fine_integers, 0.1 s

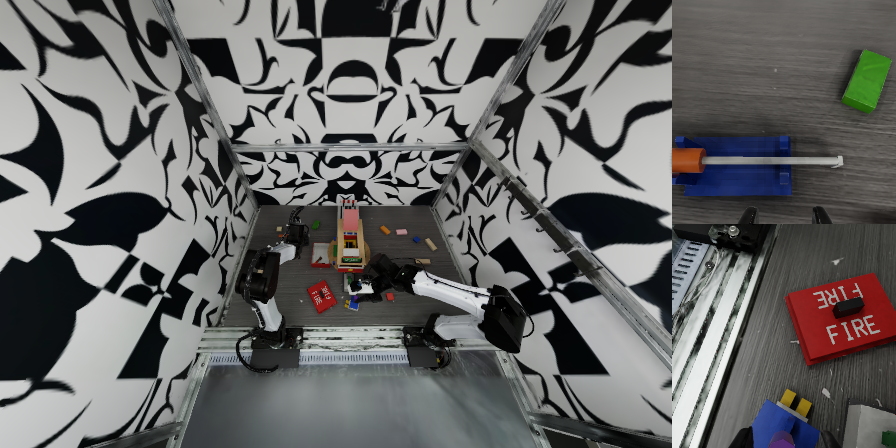R 126 -10 132, -17 70 -69, 97 25 2, 32. L 459 256 75, 74 6 -67, 9 -100 1, 26. Camera -116 79 904, 62 -1 -78, -1 -100 1
12649,-1006,13236,-14826,-19366,-6529,3158,45907,25632,7491,-28451,-1275,-12600,2583

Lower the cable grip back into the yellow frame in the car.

12771,-1623,12662,-16223,-19387,-5924,3174,45907,25634,7492,-28430,-1288,-12599,2600
